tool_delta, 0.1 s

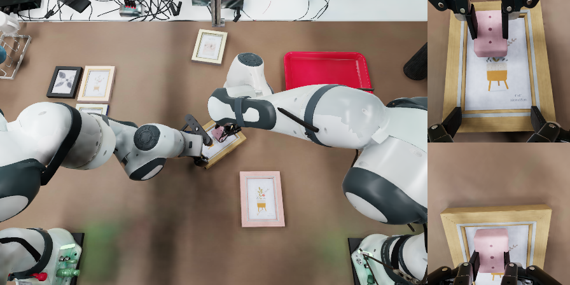R 3 932 414, -22 96 -16, 60 0 -80, 35. L -80 953 345, 31 92 23, 60 0 -80, 89. Camera 973, -2 93 37, 100 3 0

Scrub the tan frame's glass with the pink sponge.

R503509467500500500465 L513503471500499495500
